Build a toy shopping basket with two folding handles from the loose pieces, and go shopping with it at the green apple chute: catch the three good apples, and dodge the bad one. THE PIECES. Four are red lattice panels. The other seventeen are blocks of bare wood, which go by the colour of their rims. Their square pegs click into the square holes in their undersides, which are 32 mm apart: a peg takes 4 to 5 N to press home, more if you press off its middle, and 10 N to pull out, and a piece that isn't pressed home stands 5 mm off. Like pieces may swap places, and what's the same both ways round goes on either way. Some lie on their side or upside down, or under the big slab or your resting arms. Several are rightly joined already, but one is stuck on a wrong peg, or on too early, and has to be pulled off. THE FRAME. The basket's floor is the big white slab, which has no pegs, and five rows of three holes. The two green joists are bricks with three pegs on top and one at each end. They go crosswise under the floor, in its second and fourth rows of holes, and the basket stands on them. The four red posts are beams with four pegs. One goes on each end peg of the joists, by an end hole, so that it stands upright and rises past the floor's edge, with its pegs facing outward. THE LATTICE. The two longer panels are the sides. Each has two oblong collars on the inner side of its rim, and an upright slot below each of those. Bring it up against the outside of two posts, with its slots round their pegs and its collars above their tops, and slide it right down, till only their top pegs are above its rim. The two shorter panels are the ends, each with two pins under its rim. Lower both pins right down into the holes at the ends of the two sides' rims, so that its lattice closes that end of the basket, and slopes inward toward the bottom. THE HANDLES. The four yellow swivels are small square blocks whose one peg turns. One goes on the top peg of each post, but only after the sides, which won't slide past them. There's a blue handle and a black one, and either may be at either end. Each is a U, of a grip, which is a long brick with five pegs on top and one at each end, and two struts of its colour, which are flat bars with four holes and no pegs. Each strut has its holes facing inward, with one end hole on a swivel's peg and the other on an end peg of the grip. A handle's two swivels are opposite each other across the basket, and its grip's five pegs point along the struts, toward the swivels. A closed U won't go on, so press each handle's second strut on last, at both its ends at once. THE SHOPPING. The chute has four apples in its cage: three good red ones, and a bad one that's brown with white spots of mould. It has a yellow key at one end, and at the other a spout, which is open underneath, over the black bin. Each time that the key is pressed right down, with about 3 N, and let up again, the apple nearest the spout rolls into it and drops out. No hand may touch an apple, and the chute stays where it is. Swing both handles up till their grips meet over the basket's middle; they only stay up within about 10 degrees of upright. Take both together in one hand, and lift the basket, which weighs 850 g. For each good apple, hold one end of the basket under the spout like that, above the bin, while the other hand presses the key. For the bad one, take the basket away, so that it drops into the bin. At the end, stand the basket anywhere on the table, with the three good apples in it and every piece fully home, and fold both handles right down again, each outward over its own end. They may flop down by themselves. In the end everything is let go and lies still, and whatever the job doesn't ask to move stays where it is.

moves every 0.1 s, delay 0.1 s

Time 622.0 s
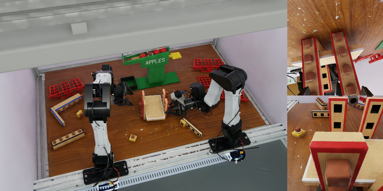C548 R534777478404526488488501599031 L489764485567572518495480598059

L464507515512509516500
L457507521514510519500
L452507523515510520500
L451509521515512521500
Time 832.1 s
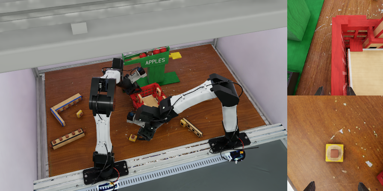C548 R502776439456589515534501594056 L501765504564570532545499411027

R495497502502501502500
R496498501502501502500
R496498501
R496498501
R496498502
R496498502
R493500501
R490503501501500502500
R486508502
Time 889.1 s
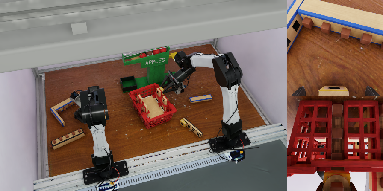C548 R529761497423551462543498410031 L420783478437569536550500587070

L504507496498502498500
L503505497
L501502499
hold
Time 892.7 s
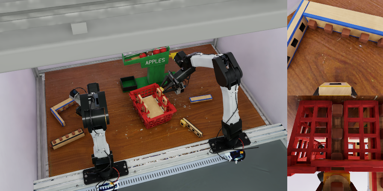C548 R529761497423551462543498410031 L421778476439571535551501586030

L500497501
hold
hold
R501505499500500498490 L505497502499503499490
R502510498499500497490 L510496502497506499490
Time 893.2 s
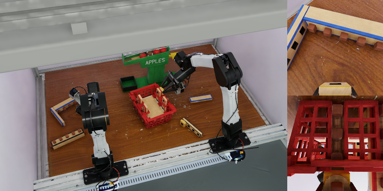C548 R529761497423551462543498410031 L421776477439571536551500586030

R502509498499500497530 L517494504495512498490
R502509498499500497530 L521493505493516497490
R502509498500500497519 L527495506491520496490
R502509498500500497500 L530497506489523496490
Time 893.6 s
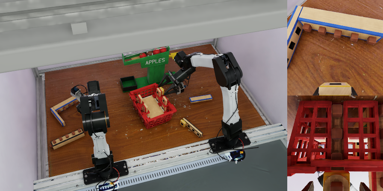C548 R529761497423551462542497409059 L424774477444573539559502581030

R509504502 L531499505488525495490
R517499505 L531501503488526495490
R525492509503498498500 L531501503488527495490
R530489509506496499500 L532501503489528495490
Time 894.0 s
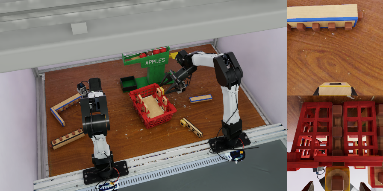C548 R532759499422551464541497409059 L432773479456579542575506566030

R528491504512492500500 L532500503490528495490
R525496498516489500500 L532499502491529495490
R522499494520487500500 L532498502492529495490
R520497494524486501500 L532497502493529495490
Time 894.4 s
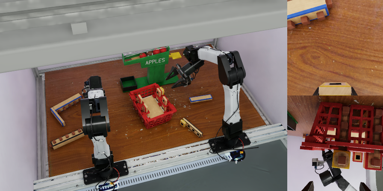C548 R540754503422552466544509411059 L439772480471585544589508544030

R519496497526485501500 L533497502494529495490
R519497498526485501500 L533497501495530495490
R518499498526485501500 L534496501496530495490
R517500498526484501500 L534495501497530494490
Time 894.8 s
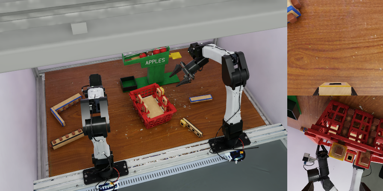C548 R545750503422556470552531420059 L446771480486588544598506520030

R516500498526483502500 L534493501498530494490
R515500498525483502500 L534492500499530494490
R514501499525482502500 L535493499500531493490
R513500498525482502500 L535493499501531493490
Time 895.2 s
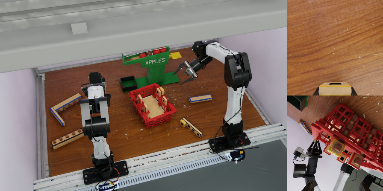C548 R549748504423558473559550437059 L453769480502590544600501493030

R511500498526482503500 L536491499502531493490
R510500497525481503500 L536491499503530492490
R509501498525481504500 L536490498503530492490
R509502499524481504500 L537491497504530491490
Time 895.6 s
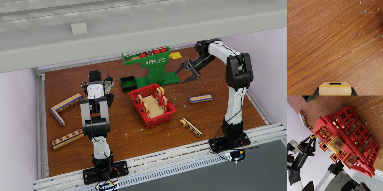C548 R551745504423559475563566459059 L461766480518588544594497467030

R508503499524481504500 L538491497505530491490
R506502498524481504500 L538492496505530491490
R504502498524480505500 L539492496506530490490
R504502498524480505500 L539492497506529490490
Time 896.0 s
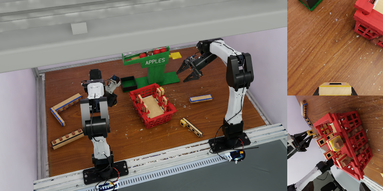C548 R553744505423558475563576484059 L469762479534584542583495444030

R503502499524480506500 L540493496507529489490
R502504499523480507500 L540493496507529489490
R500505499522480507500 L539494495507527489490
R499506499521481508500 L538494495507525489490
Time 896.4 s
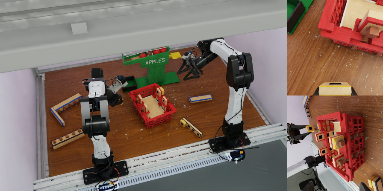C548 R553742505423558475557581512059 L477759479549578538566495425030

R498507500521481509500 L536498496505520490490
R496509500520481509500 L533500497504517491490
R495509501519481510500 L530503500502512493490
R493510501519481510500 L526505503501508494490
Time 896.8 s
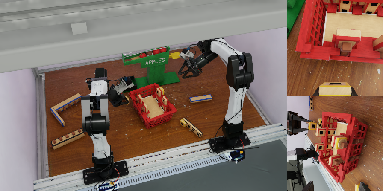C548 R553741505422557475546580538059 L485758478559573533551497414030

R492512501518481510500 L520505503501505494490
R491513500518481511500 L514505501499504495490
R490513500518481511500 L510505499498502495490
R489513499518481512500 L510506497497502495490
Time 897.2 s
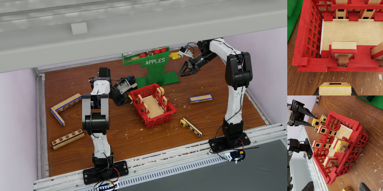C548 R551741506420554473530575560059 L488758479561572533548500412030

R488513499519481512500 L510506497497502495490
R486514498519481512500 L510506497497502495490
R485515497519481512500 L510507496497503495490
R484516497519481512500 L510507496496503495490
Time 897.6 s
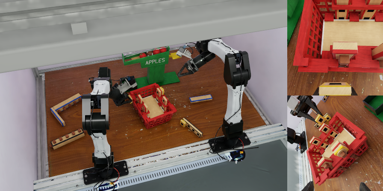C548 R549742507419550470511564576059 L488758480561572534548500412030

R484517497519482513500 L510507495496503495490
R483518497520482513500 L510507495496502495490
R483519496520482512500 L510506495496502495490
R483521495520482512500 L510506495496503495490
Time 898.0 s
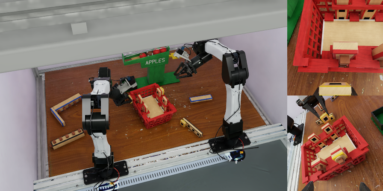C548 R546743507418547467492547588059 L488758480561572533548500412030

R483524494519482511500 L510506495497503495490
R483526492519482510500 L510506495497503495490
R485528490518484508500 L510506495496502495490
R487528489515486506500 L510506496496502495490
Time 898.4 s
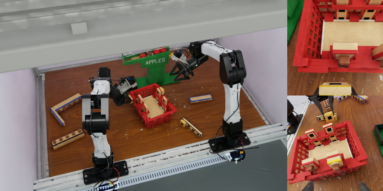C548 R541746507418545464473525593059 L488758480561572533548500412030

R490527489512488504500 L510506496497502495490
R493522492508491502500 L510506496497503495490
R495522491507493500500 L510506495497503495490
R496525490506493499500 L510507495496503495490
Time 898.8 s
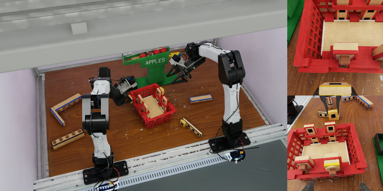C548 R538748505419546463463510593059 L488758480561571533548500412030

R496525489505493498500 L509507495496502495490
R496523489506493497500 L509507495496502495490
R497523489507494496500 L509507495496503495490
R499522489504495495500 L510507495496503495490
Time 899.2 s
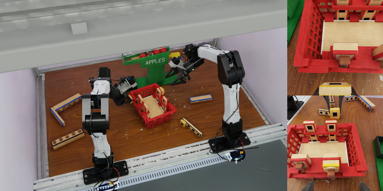C548 R537750505420546463460504591059 L488758480561571533548500412030

R500518491503496495500 L509507495496502495490
R501513492502497496500 L509507495496502496490
R501512492502497496500 L509507495496502496490
R501512492501497497500 L509506495496502496490
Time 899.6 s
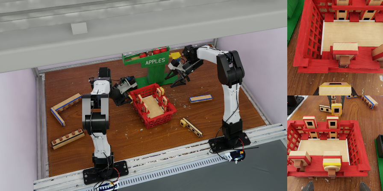C548 R537752504421548462458502591059 L488758480562571533548500412030

R501512492501497496500 L509507495496502496490
R501512492500498496500 L509507495496502496490
R501512492500498496500 L509506495496502496490
R501512492500498496500 L509507495496502496490
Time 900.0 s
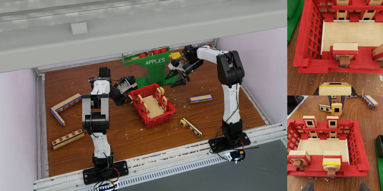C548 R537753504421548463458501591059 L488758480562571533548500412030

R501512492500498496500 L509507495496502496490
R501512492500498496500 L509507495496502496490
R501512491500498496500 L509506495496502496490
R501512491500498496500 L509507495496502496490
R501512491500498496500 L508506495497502496490
R501512491499498496500 L507506496497502496490
R501512491499498496500 L507506496497502496490
R501512491499498496500 L507506496497502496490
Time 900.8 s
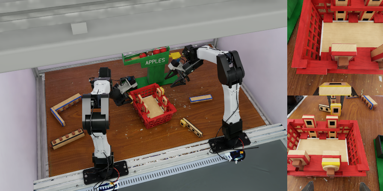C548 R537753504421548463458500591059 L489758479562571533547499412030

R501512491499498496500 L507506496497502496490
R501512491499498496500 L507506496497502496490
R501510492500498496500 L507506496497502496490
R501506495500498497500 L506506496497502497490
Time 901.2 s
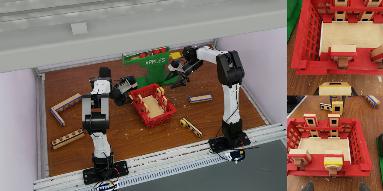C548 R537754503422549462457502590059 L489758479563571533547499412030

R501503498 L506506496497502497490
R501502499 L506506496497502497490
L506506496497502497490
L506506496497502497490
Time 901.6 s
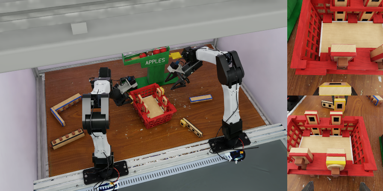C548 R537755502423551461456502590059 L489758479563571532547499412030

R497503497 L508506496498502497490
R493505495 L509506497499502499490
R488508493 L510505498
R485510492500501500500 L509503500502501501490
